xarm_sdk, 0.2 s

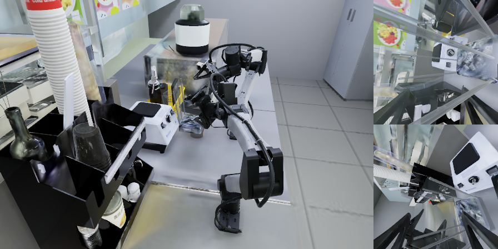R 186 -60 336, 82 49 -29, -3 -47 -88, 92. L 186 56 283, 80 -50 -32, -42 -9 -90, 91. Camera 21 929 777, 18 -83 -54, -98 -21 0
right.set_servo_cartesian([186.0, -60.3, 335.6, -108.4, -21.8, -52.0])
right.set_gripper_position(850)
left.set_servo_cartesian([186.3, 56.4, 283.3, -109.4, -16.5, -116.2])
left.set_gripper_position(847)

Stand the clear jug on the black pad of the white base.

right.set_servo_cartesian([207.2, -33.0, 390.8, -103.8, -20.9, -45.8])
left.set_servo_cartesian([204.4, 6.3, 341.1, -107.3, -18.5, -127.8])
left.set_gripper_position(850)
